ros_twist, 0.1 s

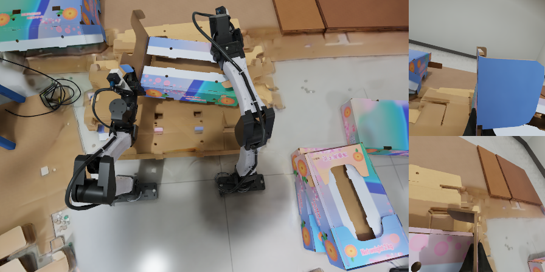R 514 -220 332, 76 -43 -48, -16 -85 50, 3. L 404 174 300, 97 -12 20, -17 -95 26, 3. Camera -151 -29 1017, 36 -6 -93, -8 -100 3

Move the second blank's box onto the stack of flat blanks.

right_twist: {linear: {x: 0.000, y: 0.000, z: 0.000}, angular: {x: 0.04, y: -0.01, z: 0.02}}
right_gripper: {position: 0.000}
left_twist: {linear: {x: 0.002, y: -0.001, z: 0.003}, angular: {x: -0.01, y: 0.00, z: 0.02}}
left_gripper: {position: 0.000}
